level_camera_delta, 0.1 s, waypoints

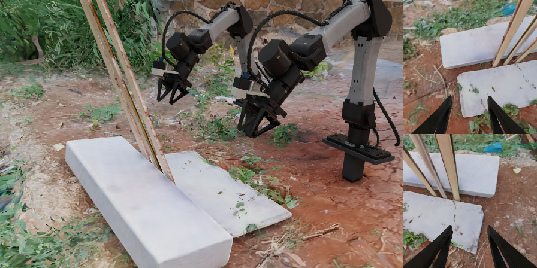R -122 289 1191, -46 75 -47, -72 -1 69, 61. L 117 284 848, -61 75 -26, -39 0 92, 61. Camera 550, 0 33 94, 100 0 0

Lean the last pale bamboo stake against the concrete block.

R500499501500500500501 L500500500501500499501
